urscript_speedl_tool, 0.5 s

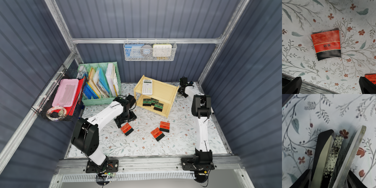R 418 864 727, 36 81 47, 68 12 -72, 52. L -105 761 363, 0 100 -1, 85 0 52, 87. Camera 881, 0 77 64, 100 0 0

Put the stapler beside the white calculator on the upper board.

speedl(in_tool([0.000, 0.000, -0.001, 0.01, 0.00, 0.01]), a=5) # right
rq_move(208) # right
speedl(in_tool([0.000, 0.000, 0.000, 0.00, 0.00, 0.00]), a=5) # left
rq_move(0) # left
